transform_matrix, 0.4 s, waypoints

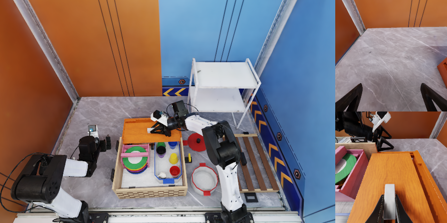R 398 29 123, -5 92 -39, 100 4 -3, 16. L 383 320 82, 90 16 -41, 13 -99 -9, 97. Camera -140 -52 891, 65 0 -76, -1 -100 -1
right matrix: 0.006 0.999 -0.051 0.398 0.394 0.044 0.918 0.029 0.919 -0.026 -0.394 0.123; gripper: 0.016
left matrix: 0.420 0.131 0.898 0.383 -0.029 -0.987 0.158 0.320 0.907 -0.093 -0.411 0.082; gripper: 0.097

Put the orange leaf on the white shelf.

right matrix: 0.031 0.997 -0.068 0.397 0.396 0.050 0.917 0.028 0.918 -0.055 -0.394 0.150; gripper: 0.000
left matrix: 0.419 0.132 0.898 0.383 -0.030 -0.987 0.158 0.320 0.907 -0.093 -0.410 0.082
